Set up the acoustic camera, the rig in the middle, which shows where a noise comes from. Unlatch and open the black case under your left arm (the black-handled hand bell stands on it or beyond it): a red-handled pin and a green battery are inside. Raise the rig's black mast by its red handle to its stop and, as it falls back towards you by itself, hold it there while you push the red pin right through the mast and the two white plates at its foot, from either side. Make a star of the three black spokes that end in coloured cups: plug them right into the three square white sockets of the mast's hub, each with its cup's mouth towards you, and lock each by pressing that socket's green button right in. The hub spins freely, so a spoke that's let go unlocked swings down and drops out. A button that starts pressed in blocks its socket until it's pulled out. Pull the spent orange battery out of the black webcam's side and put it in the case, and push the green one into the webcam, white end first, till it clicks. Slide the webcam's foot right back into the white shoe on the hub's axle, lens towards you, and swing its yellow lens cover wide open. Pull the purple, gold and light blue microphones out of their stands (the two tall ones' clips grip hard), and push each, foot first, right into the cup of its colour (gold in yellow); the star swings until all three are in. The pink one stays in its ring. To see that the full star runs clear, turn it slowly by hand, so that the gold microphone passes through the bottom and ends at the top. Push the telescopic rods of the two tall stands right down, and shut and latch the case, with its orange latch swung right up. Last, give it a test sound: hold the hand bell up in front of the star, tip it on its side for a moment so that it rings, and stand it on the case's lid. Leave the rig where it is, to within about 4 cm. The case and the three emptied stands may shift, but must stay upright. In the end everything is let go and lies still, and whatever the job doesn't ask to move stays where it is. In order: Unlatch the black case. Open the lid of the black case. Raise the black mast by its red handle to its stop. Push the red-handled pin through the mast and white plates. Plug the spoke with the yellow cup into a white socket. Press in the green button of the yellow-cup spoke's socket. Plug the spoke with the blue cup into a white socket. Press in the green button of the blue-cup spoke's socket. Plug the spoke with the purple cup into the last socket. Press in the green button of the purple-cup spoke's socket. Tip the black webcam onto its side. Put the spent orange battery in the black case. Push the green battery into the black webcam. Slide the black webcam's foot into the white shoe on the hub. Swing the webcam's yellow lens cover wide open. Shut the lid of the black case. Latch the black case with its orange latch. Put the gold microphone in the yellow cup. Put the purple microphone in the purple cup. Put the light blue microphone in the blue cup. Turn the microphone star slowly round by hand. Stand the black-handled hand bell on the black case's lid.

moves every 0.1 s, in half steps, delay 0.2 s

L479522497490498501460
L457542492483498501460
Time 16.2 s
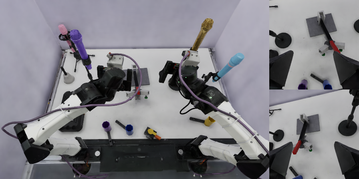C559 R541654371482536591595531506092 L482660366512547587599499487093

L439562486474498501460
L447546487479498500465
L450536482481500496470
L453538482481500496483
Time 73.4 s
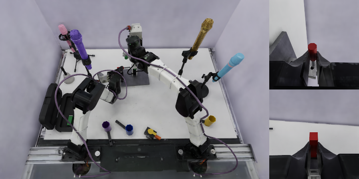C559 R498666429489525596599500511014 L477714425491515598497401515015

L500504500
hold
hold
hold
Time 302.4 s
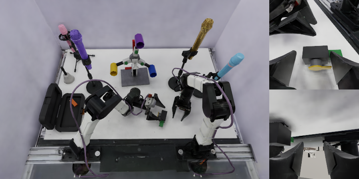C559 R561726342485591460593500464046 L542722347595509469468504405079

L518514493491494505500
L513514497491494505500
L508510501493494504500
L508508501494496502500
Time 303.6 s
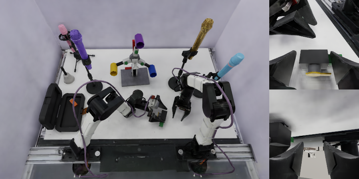C559 R561726342485591460593500464046 L545723345595510471470500405079

hold
hold
hold
hold
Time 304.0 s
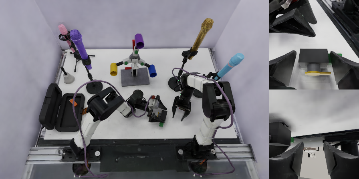C559 R561726342485591460593500464046 L545724345595511471470499404079

hold
L500498500502500499460
L500498500502500499460
L500500500502500499460
L500500500502500499460
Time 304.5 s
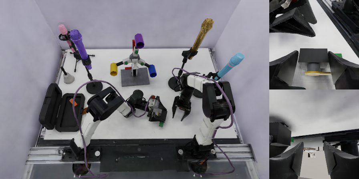C559 R561726342485591460593500464046 L545724345595511470470499405060

L500498500502500499460
L500498500502500499460
L500470500
L500442500
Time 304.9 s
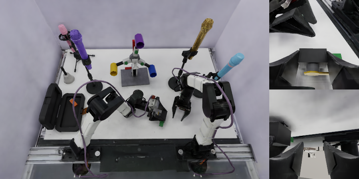C559 R561726342485591460593500464046 L545724345595511470470499405060

L494416505500492500490
L488390513499484498490
L478386527502468496490
L469402534500458497490
L464428541496448501490
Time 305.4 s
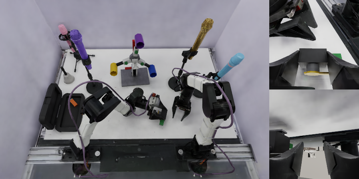C559 R561726342485591460593500464046 L545714346596511475475498403060

L460444549494444502490
R489484509512508508500 L458444556494440502490
R478470521524516513500 L457436557497438500490
R468456530537522522500 L455430559497438500490
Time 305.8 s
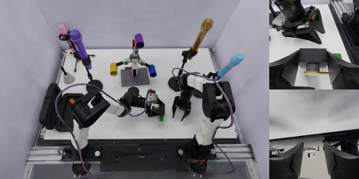C559 R561726342485591460593500464046 L540708350599514497497496400060

R459446535543528526500 L455430559499438498490
R456448532543530529500 L456432556499438498490
R455454530539530530500 L451438554497438500490
R455456530539530530500 L452440551497438500490
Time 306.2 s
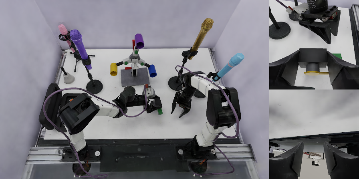C559 R557719347474595481589516457046 L534701359596516524525496403060

R454456536540530532500 L451440547497438500490
R454452539543530532500 L451438547497438500490
R454450542543528532500 L449436548499438498490
R452450543546528532500 L449428551500438497490
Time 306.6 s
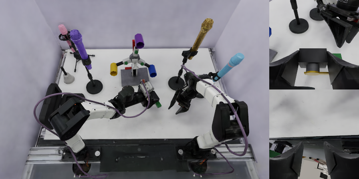C559 R552712351462593502580533450046 L528696365585521548550495414060

R451448544546526532500 L453416556503438495490
R452448546546528532500 L454404557504438492490
R449444548548526532500 L453400556505436490490
R449442551548526532500 L449402551505436490490
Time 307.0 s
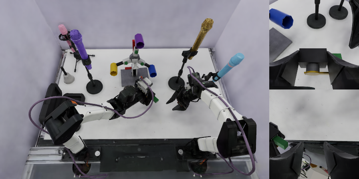C559 R548705355455585526567552447046 L522694371568526568571497430060

R450440553550526534500 L446406548504436492490
R453436556551526533500 L445408546505436493490
R455436559553528531500 L442408546505436493490
R458432559554528530500 L442414546505436493490
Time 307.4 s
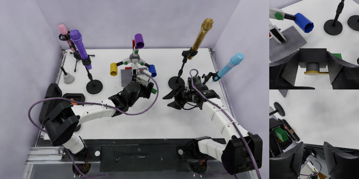C559 R542699359449573546554569451046 L517686378547527584588498452060

R459428560556530529500 L442426543502436496490
R464422562557532530500 L444440542499436498490
R464418562558532532500 L443452541498436501490
R469416560557532530500 L443464541497440503490
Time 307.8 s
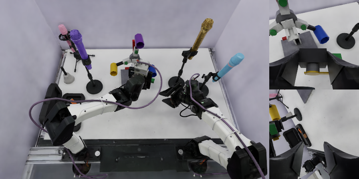C559 R536693364448557564541582460046 L511674386523525594597498477060

R476418555553530529500 L444470539498448501490
R482420547549526527500 L449474538498456501490
R490434537539520522500 L455480527501466502490
R492444531534518518500 L461484528503474500490
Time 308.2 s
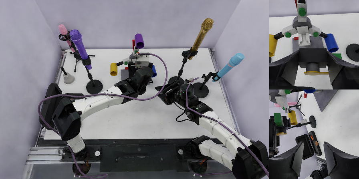C559 R531686369452539578529592472046 L508671391502528596600499498060

R492452525531516515500 L468488524504482499490
R491458521529512515500 L477486525506486498490
R493460516527512514500 L479482525506488495490
R496460517527512514500 L484478527508490494490
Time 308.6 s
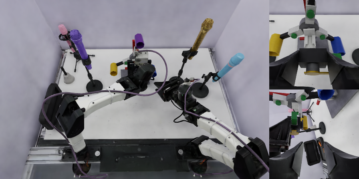C559 R529682372456529585523595479046 L505673394495529595600502505060

R493458514527510514500 L485474529508492494490
R493460514526510515500 L488474529508492494490
R498464510522508513500 L492472522509494492490
R500470506519506510500 L496470517509496492490
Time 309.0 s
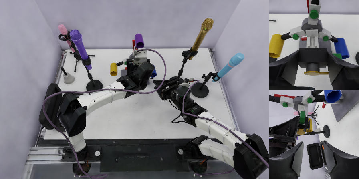C559 R528680374459523588519597484046 L503674397492530595600503508060

R501472502515504508500 L498470510509498492490
R500476500514502507500 L498470510509498492490
R499480498514500507500 L498470510508498494490
R499480498514500507500 L496472508508498494490
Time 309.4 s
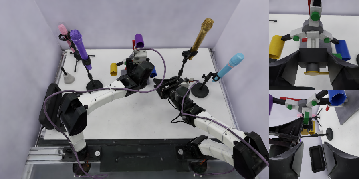C559 R528679375460520590517598486046 L503674397491530595600502508060

R499480498511500507500 L496474508506498495490
R499478498510500505500 L495474507506498495490
R498480501508500504500 L498478504505498496490
R500486500505500503500 L498484501
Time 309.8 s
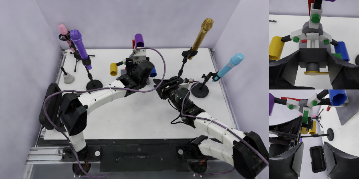C559 R528678375460517590516598489046 L503673399491528596600500509060

R500492500 L499490498
L497494497
L497496497
L497496497
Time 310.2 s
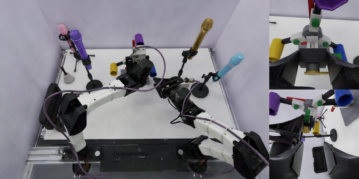C559 R528676375460513591514599492046 L503671399492527596600499509060

L497496497
L496496498
L497496497
L496496498
L496496498
L497496497
L497496497
L497498497
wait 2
L497500503
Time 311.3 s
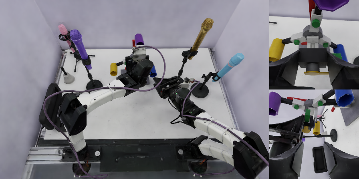C559 R528676375460513591514599492046 L503671399491527596600499510060

L495502510502498499490
L494504515
L494504515
L494510515
L499516514
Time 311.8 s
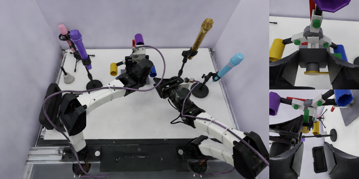C559 R528676375460514591514599491046 L502670399491527596599499510060

L502516512
L503516510
L502518509
L502520509
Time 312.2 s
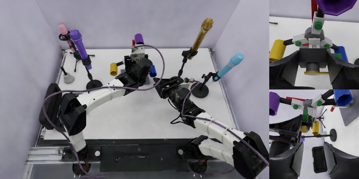C559 R528677375460514591514599491046 L502670400490526596599498511060

L502520509
L502520509
L501520507
L502524506
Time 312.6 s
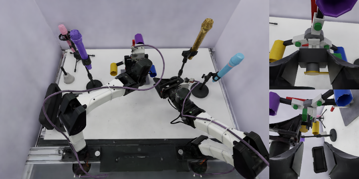C559 R528677375460514591514599491046 L502669400490525596599497511060

L503524503
L504522502
L504520502
L504518502
